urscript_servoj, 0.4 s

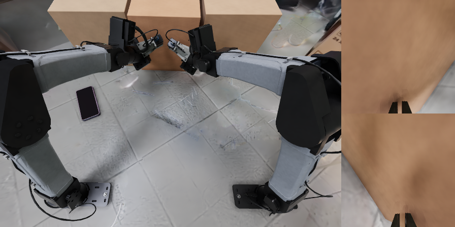R joints 27 124 90 -7 8 -40, 530 -61 96, 72 23 -65, 66 -52 55, 7. L joints -20 119 85 -6 0 47, 537 116 114, 73 -26 -63, -67 -48 -57, 6. Camera 58 4 554, 41 0 -91, 1 -100 0
servoj([0.4754, 2.1590, 1.5700, -0.1236, 0.1316, -0.6951]) # right
rq_move(235) # right
servoj([-0.3465, 2.0689, 1.4834, -0.1015, -0.0028, 0.8241]) # left
rq_move(239) # left

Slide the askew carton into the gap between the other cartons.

servoj([0.4311, 2.2251, 1.7188, -0.1500, 0.1417, -0.7277]) # right
rq_move(233) # right
servoj([-0.3195, 2.1382, 1.6059, -0.1214, -0.0608, 0.8472]) # left
